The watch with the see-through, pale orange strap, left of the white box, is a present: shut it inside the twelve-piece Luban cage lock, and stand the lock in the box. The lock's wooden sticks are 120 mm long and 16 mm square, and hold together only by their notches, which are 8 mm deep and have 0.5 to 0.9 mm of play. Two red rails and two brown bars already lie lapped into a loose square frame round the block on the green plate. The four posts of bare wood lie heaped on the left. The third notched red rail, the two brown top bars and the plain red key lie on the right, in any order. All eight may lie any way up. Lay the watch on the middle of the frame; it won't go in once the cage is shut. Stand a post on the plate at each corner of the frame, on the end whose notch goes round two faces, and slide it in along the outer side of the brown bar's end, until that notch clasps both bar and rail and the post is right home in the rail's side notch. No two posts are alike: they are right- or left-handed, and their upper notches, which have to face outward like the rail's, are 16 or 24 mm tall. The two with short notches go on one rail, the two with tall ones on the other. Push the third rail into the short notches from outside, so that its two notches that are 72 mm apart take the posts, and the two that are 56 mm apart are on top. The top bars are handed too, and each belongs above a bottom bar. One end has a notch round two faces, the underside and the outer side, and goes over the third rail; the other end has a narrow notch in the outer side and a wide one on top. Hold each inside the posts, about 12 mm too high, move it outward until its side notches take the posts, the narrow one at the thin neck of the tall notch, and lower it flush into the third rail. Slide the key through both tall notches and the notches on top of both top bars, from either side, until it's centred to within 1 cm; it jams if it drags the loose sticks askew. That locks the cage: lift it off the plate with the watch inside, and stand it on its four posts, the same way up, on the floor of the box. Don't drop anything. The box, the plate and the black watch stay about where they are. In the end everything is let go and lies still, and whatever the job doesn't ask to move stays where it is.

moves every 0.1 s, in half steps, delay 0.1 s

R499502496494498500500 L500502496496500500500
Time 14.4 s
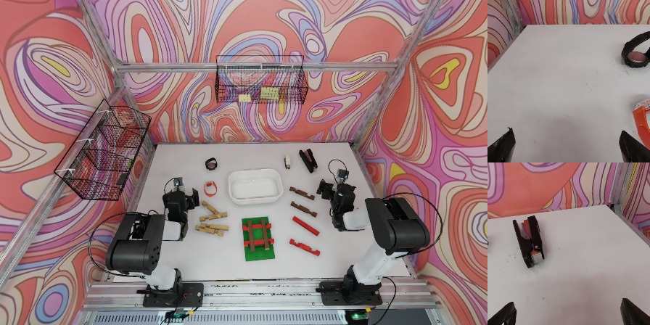C550 R602700387520533592597503478088 L433702378481541589598508518087

R495504491487498500500 L501502491489500500500
R494488489484494504500 L501490491489502500500
R494466489485492506500 L502470493491502499500
R489450487485488510500 L507458495490504495500
R483452483479486512500 L512458493485508495500
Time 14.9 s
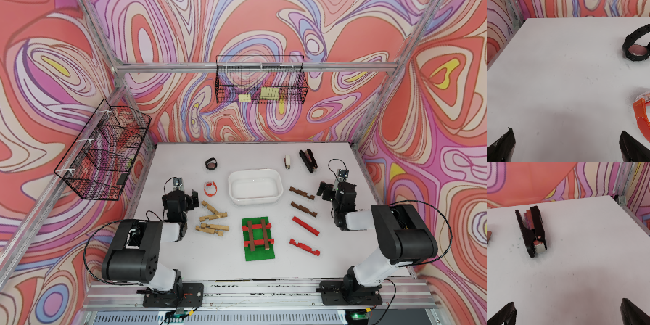C550 R600699385517540590598503481088 L433701376481545587598509517087

R474460469471482515500 L524464485480512493500
R467468457466480517500 L534472477473514491500
R458472445463478520500 L540478470469516490500
R451476437461478521500 L544478464468516489500
R448478430458478520500 L550480458465516487500
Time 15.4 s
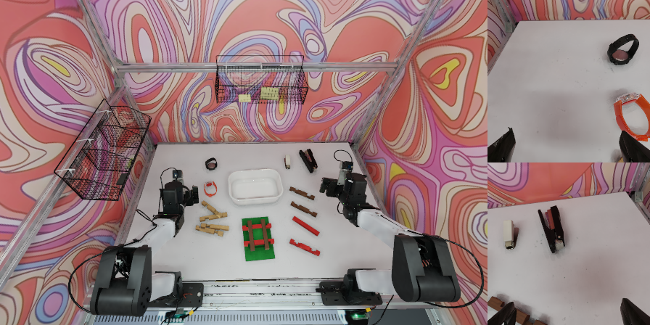C550 R595687380503551586599509490088 L437691375488552584599507510087

R446476424456480521500 L553482452463516486500
R446474418456480521500 L552482451461516487500
R440472414455480521500 L551482449460516485500
R451482431463486516500 L539490455468512489500
R452482428465488515500 L538490454468510489500
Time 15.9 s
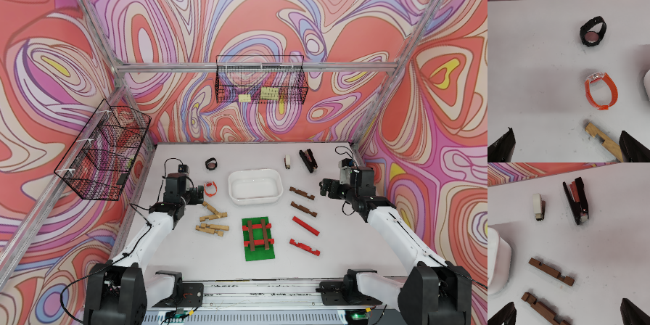C550 R587680369488568572598519499088 L446685369500567574600501499087

R450478423463488516500 L540488453468510489500
R457474431469490514500 L536482461473510491500
R455460431471490513500 L536480461472510489500
R452462424469492514500 L536486454469508490500
R454464428471492513500 L535488457469508490500
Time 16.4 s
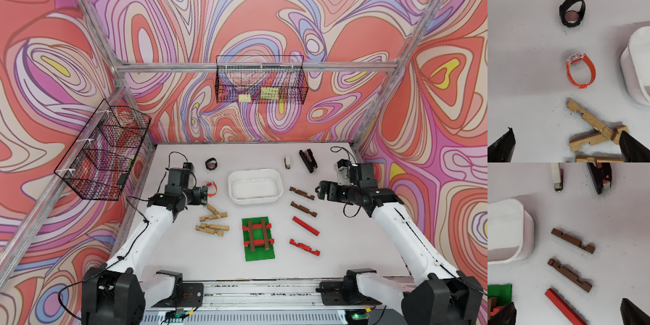C550 R579675358478579557596527501088 L452682363508578563600496492087

R454462430473492512500 L535484461471508492500
R458462434476494509500 L531484463474506493500
R460462440479494508500 L530482467476506494500
R465466447481496507500 L527484470478504493500
R481478460485498506500 L517490477483502496500
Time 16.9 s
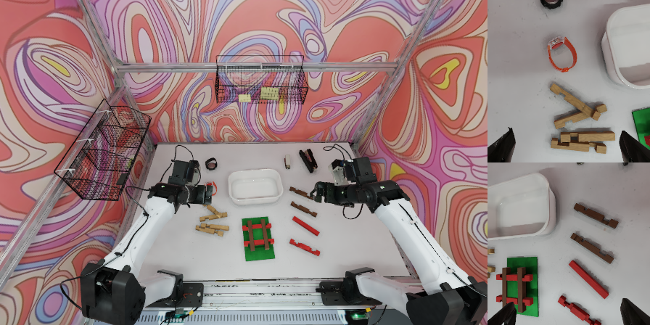C550 R570668349470584545595532503088 L459678359514585551599491487087

R474470460489496504500 L524482478485502495500
R464460460491492505500 L533468479487506494500
R466462468493492505500 L530468484492504495500
R483476478495498504500 L518480487492502496500
R496494484494500502500 L505496485491500499500
